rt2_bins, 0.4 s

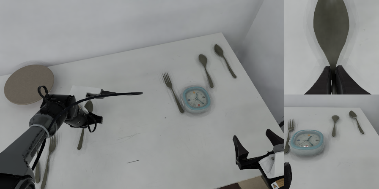R 178 -310 143, 96 -8 -27, -7 -100 4, 89. L 388 143 48, 24 -10 -97, -36 -93 1, 4. Camera 13 44 770, 51 -13 -85, -25 -97 0

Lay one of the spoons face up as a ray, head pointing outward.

0 128 128 128 128 128 128 0 128 128 127 128 128 128 255
